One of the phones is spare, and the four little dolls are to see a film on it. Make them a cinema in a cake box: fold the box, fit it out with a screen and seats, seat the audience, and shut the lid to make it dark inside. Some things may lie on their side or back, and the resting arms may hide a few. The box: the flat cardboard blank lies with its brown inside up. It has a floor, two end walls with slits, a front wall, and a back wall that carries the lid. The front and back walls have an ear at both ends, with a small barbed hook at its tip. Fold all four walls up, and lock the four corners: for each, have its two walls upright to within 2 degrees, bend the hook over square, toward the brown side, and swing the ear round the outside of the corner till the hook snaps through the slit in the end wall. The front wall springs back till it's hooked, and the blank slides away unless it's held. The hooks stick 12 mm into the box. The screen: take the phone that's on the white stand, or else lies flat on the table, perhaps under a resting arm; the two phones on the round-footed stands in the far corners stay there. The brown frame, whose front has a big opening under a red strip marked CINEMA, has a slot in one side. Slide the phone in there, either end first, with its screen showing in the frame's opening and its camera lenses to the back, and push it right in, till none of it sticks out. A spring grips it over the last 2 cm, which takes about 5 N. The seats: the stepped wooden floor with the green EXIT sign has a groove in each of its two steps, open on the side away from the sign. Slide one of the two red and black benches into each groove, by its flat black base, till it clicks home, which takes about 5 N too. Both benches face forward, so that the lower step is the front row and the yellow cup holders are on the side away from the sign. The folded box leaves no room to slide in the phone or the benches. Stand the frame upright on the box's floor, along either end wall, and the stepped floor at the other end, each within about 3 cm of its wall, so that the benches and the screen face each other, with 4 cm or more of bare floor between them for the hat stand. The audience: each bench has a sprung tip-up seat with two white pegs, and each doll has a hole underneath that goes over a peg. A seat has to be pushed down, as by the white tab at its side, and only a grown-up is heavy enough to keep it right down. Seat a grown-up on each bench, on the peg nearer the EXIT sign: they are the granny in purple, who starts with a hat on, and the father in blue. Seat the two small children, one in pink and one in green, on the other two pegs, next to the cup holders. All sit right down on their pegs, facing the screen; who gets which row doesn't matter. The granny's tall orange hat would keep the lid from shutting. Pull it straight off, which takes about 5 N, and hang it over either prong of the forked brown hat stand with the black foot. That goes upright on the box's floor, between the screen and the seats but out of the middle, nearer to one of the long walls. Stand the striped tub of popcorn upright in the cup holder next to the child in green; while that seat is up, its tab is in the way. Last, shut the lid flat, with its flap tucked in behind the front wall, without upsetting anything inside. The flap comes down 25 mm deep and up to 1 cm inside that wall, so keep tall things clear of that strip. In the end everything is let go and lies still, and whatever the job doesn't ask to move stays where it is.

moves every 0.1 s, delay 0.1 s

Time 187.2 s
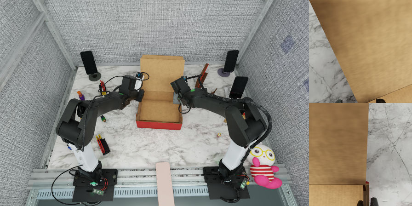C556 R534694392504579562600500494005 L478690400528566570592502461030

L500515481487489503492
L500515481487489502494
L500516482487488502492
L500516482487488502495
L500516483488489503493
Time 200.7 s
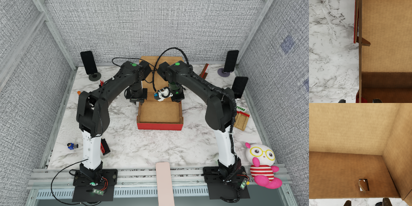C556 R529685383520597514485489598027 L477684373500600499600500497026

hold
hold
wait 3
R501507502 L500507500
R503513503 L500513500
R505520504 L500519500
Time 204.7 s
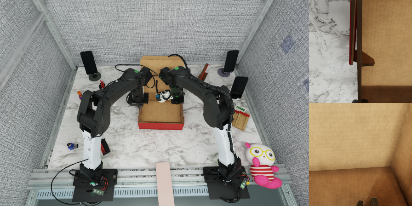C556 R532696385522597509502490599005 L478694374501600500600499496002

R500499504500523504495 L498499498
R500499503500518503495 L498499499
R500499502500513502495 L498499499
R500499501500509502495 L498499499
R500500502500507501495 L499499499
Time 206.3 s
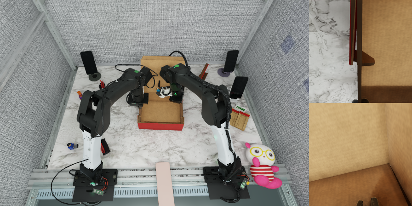C556 R532696386520598504526490596007 L477694373499600500600501496006

R501500500500499500508 L501500500500500500515
L506500505502500497500
L506500505502500497500
L506500505502500497500
R498492498 L506489505502500497500
R495484497 L505479504502500497500
R494475496 L505470504502500497500
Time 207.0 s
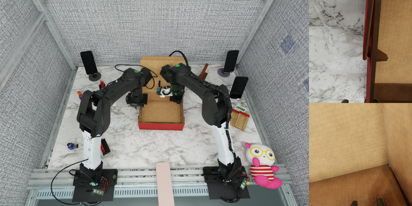C556 R532695386520598504526490596016 L476692372497600498600503496021

R493472496 L505465504502500497500
R495478494 L504474502501500497500
R497486491497499497500 L503484501
R497492490497499497500 L503493500
R497493490497499497500 L504496502
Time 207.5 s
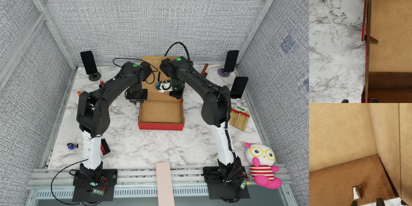C556 R531686388518598507526489596016 L476684372497600499600503496021

R496492492 L505496504502500497500
R496491494 L506496505502500497500
R496494494 L506496505502500497500
R497497494 L505497504502500497500
R497500495 L503499502
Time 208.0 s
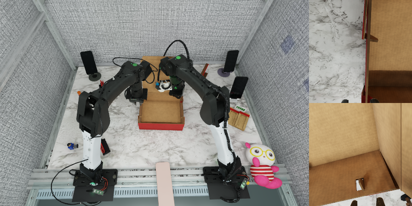C556 R531684387520598505525490596016 L476683373498600499600502496021

R496500496
R496500496
R496499496
R496499497
R498499498
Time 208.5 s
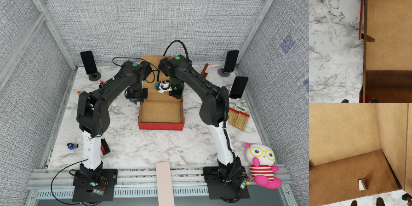C556 R530684386520598505525490596016 L477683373499600499600501496021

hold
hold
hold
hold
L487501490499496500523
L475502481499492500523
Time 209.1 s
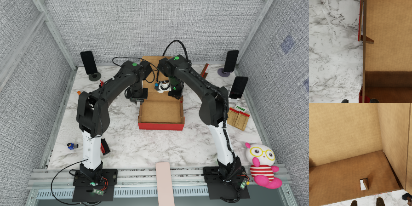C556 R530684385520598505525490596016 L477683373499600500600501496026

L466501475499489500512
L477498485501492500500
L479501487502492500500
L478507484501491500500
L469510476499489501500
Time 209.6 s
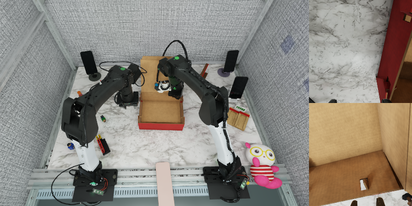C556 R530684385520598505525490596016 L464683364500600499600500507043

L466508476500488500500
L467507478501488500500
L468509477500488500500
L469511477500488500500
L468513477499489500500
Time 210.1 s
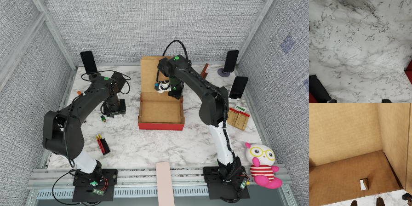C556 R530684385520598505525490596016 L449685353500600500597500524043

L468513476499489500500
L469515477499489501500
L470517477499490501500
L472518479499491501500
L479514486499494500500
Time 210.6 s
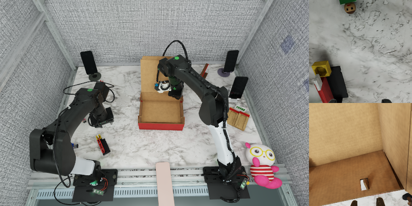C556 R530684385521598504525490596016 L437689344500600500592500540043

L483513490499496500500
L486513492499498500500
L487514490499498501500
L489513491498498501500
L491510493
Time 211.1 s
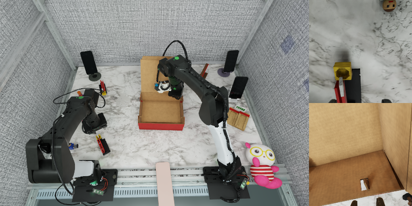C556 R530684385521598504525490596016 L429694339500600500588500548043

L492509495498499500500
L493509495
L493509495498500500500
L494509494498500500500
L494509494
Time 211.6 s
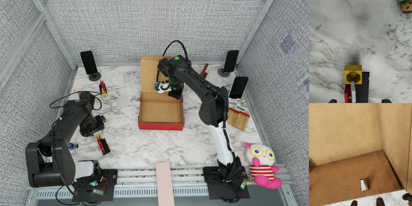C556 R530684385521598504525490596016 L426696337500600501586500551043

L496507496
L498505498
L500504499
L500504498
L500504498
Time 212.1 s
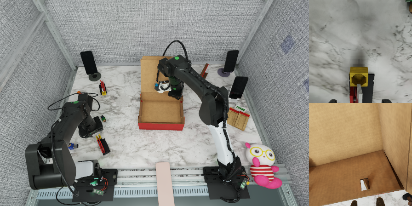C556 R530684385521598504525490596016 L425696337500600501586499551043

L500504498
L500504498
L500504498
L500504499
L500503499
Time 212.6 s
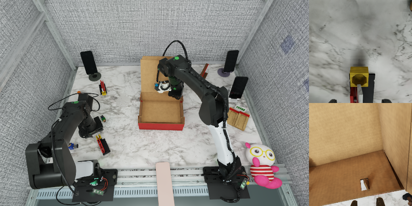C556 R530684385521598504525490596016 L425697336500600500586500550043

hold
hold
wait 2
L500508500
L500514500
L500518500
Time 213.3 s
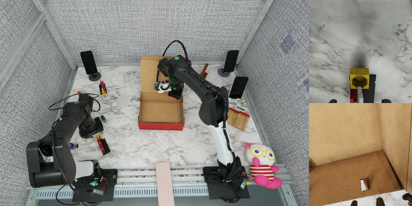C556 R530684385521598504525490596016 L425699336500600499586500550043

L500513502
L499510504
L499508505
L499509503
L500509503
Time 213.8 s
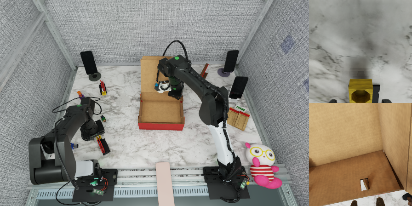C556 R530684385521598504525490596016 L425704336500600498586501550043

L500508502
L500507503
L500506503
L500504502
L500502502
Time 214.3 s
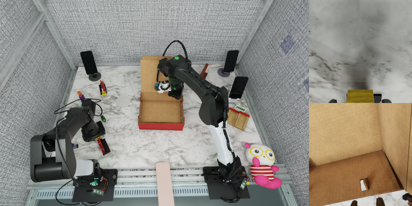C556 R530684385521598504525490596016 L425707336500600498586501550043

hold
hold
L500500501500500501492
L500500500500500501492
L500499500500500501484
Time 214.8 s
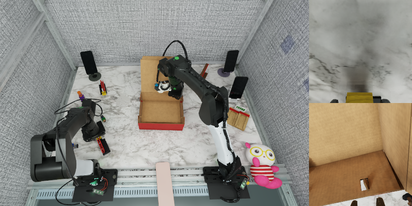C556 R530684385521598504525490596016 L425707336500600499586500550038

L500499500500500501484
L499500500500500501484
L499500500500499500485
L499500500500499500486
L500499500500500500492
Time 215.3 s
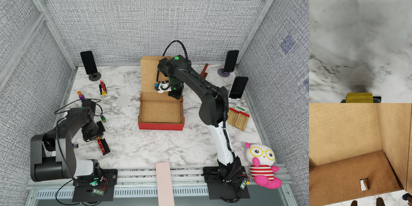C556 R530684385521598504525490596016 L425707336500600499586500550022

L500499500500500500492
L500500500500500500492
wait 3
L502484504500496500490
L504469508500493500490
L509465519501485500490
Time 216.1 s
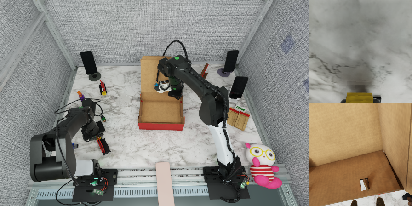C556 R530684385521598504525490596016 L425705336500600498585501553022

L513470525501480500490
L515481525499475499490
L515489524497471498490
L515492527498469499490
L516492530500469499490
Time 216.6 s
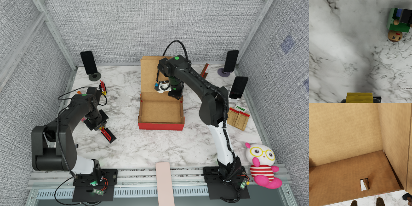C556 R530684385521598504525490596016 L430698348500600499568501573022

L517494532500469499490
L516496532500469499490
L516499531500469499490
L516501530500469499490
L514505527501471499490
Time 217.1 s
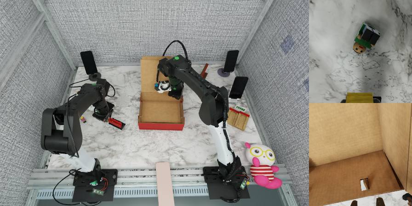C556 R530684385521598504525490596016 L436698360500600499542501591022

L512507524501473499490
L510507521501477499490
L507503515501484499490
L507502514502488499490
L507502512502490499490
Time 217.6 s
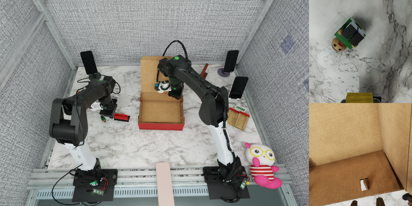C556 R530684385521598504525490596016 L440702367500600498515502599022

L507503513502491499490
L507504513501491499490
L506503513501492499490
L506502513502492499490
L506502512502492499490
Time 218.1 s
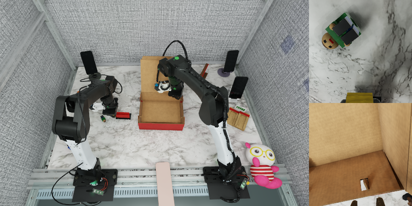C556 R530684385521598504525490596016 L441704370500600498504502600022

L506501509501494499490
L505499508501497499490
L504498506
L503497505
L503497505
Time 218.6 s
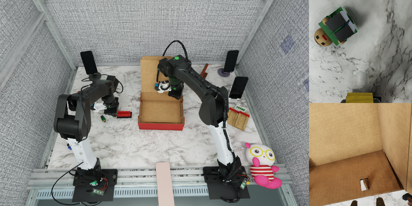C556 R530684385521598504525490596016 L442705372500600499498501600022

L503497505
L503498503
L503500501
L502501499
hold
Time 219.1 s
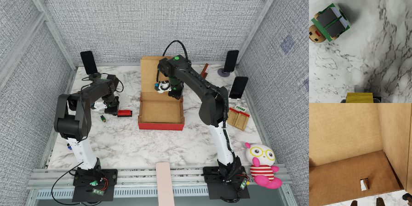C556 R530684385521598504525490596016 L442705373500600500498500600022

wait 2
L501502499
L500505499
L500508499
L500511499
L500510498
L500508497
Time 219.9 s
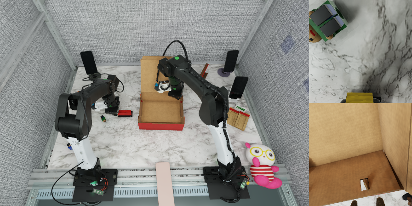C556 R530684385521598504525490596016 L443706374501600500498500600022

L499507495
L499507495
L499507494
L499507494
L499505495
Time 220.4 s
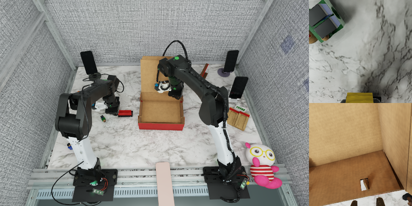C556 R530684385521598504525490596016 L443707373501600500498500600022

L500502498
hold
hold
L500501499500500500516
L500500499500500500516
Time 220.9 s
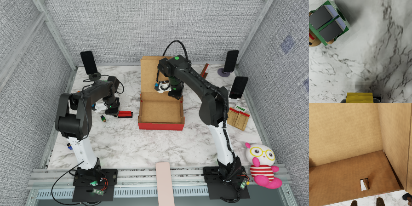C556 R530684385521598504525490596016 L443707373501600500498500600024

L500500499500500500512
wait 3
L500489500
L500479500
L499469500
L500460502
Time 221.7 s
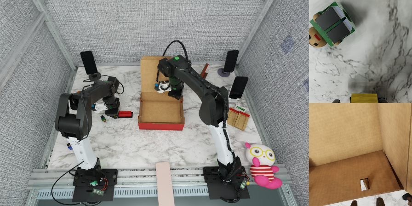C556 R530684385521598504525490596016 L443707372501600498498502600037

L500465503
L499474500
L499484498
L499488499
L500488501
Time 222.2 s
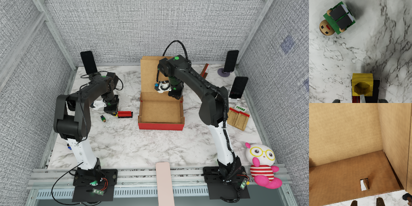C556 R530684385521598504525490596016 L443700372501600498498502600037

L500488502
L500489503
L500491504
L500495502
hold
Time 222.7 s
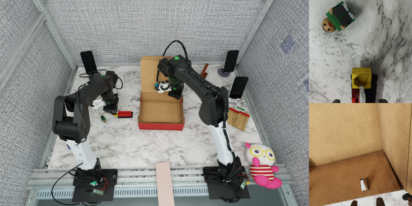C556 R530684385521598504525490596016 L443697373501600500498500600037

hold
hold
hold
R514498500500501501511
R529497500500503502511
R541493500501504504507
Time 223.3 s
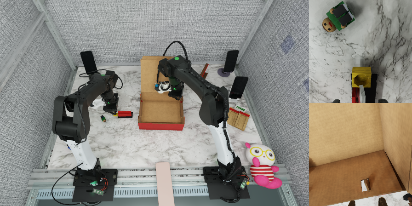C556 R531685384521598503525492596023 L443697372501600499498501600037

R534488504503503505500
R531487506504502506500
R530491504503501506500
R535496501501501506500
R528496502501500505500
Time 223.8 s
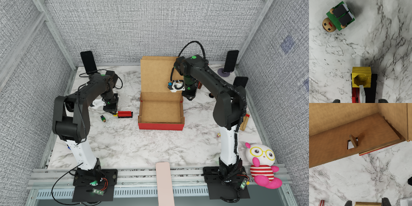C556 R548682383519598502532492594026 L443697372501600499498501600037

R529495504502500505500
R529496502502500505500
R535498500501501505500
R529497501502501505500
R530497502502500505500
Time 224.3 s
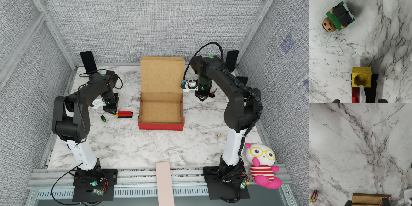C556 R565682382516599501538493592026 L443697372501600499498501600037

R530497502502500505500
R535498501501500506500
R529498502501500505500
R529498501501500505500
R530499500501499505500
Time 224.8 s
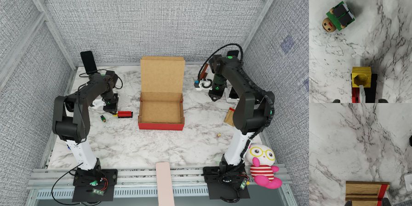C556 R579681382513599501542494591026 L443697372501600499498501600037

R535499499501500505500
R529499500501500504500
R529501501502500504500
R530504500501499505500
R535506500501500505500
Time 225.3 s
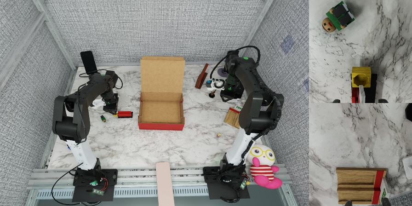C556 R592682381510600500545495589026 L443697372501600500498500600037

R529504501501500504500
R527509501501500504500
R527515502500499505500
R531520502500500506500
R528520502499500505500
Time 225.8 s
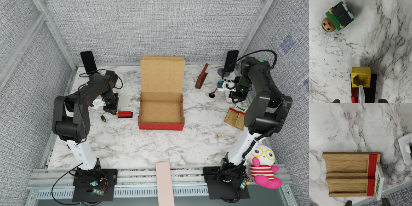C556 R606683379507600502549495587026 L443697373501600500498500600037

R523522502498499505500
R516522503498498505500
R514520503499499505500
R514518503499500504500
R512516502499500504500
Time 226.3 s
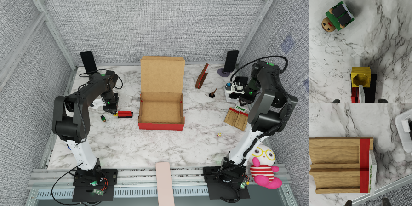C556 R617688378504600501551497586026 L443697373501600500498500600037

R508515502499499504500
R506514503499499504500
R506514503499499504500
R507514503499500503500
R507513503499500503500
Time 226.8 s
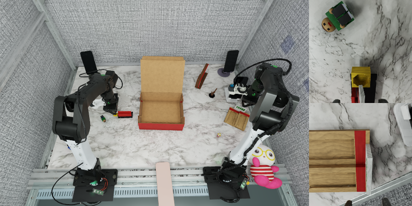C556 R621691378503600501552498585026 L443697373501600500498500600037

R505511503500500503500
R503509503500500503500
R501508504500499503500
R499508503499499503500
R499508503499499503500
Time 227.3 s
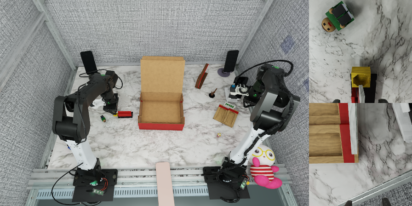C556 R622691378503600501552498585026 L443697373501600500498500600037

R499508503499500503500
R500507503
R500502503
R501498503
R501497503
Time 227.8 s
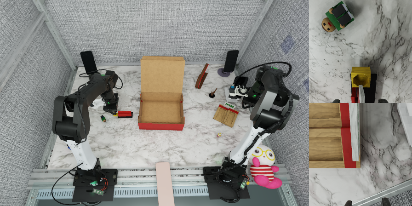C556 R622694378500600499552501585026 L443697373501600500498500600037

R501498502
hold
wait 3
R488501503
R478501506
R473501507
